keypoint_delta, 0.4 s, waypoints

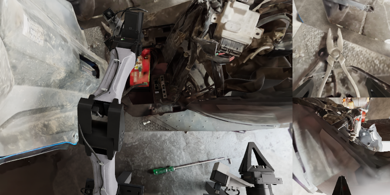R 241 570 -35, 0 20 98, 9 -98 20, 0. L -144 736 372, -35 76 55, 82 -5 58, 87. Camera 785, -6 98 17, 100 6 0

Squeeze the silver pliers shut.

R500500500500500500500499500 L490519512499502500495501491
